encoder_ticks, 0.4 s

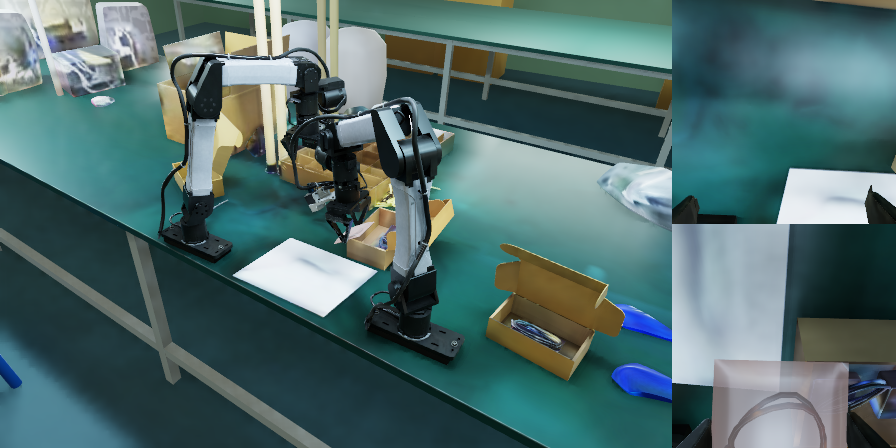R joints 60 99 73 -69 4 -33, 153 -68 98, 1 -11 -99, 100 6 1, 70. L joints -32 101 94 -81 -1 -35, 278 138 176, 4 1 -100, 5 -100 -1, 91. Camera -732 -579 785, 71 44 -55, 53 -85 0
2728,3179,2881,1261,2094,1671,70,1680,3200,3117,1121,2034,1649,91

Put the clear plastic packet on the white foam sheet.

2876,3069,2765,1337,2058,1853,65,1680,3200,3117,1121,2034,1649,92
